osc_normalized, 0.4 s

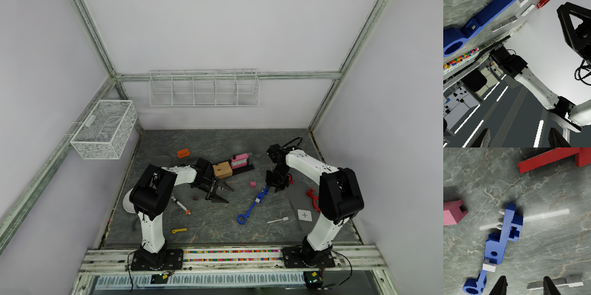R 277 -199 76, -14 10 -99, -26 -96 -6, 33. L 222 14 128, -41 -90 -13, 68 -40 62, 54. Camera -114 58 871, 64 -2 -77, -2 -100 1

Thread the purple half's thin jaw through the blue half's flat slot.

[0.164, -0.270, 0.002, 0.006, -0.060, 0.294, 0.28, 0.000, 0.000, 0.000, 0.000, 0.000, 0.000, -0.16]
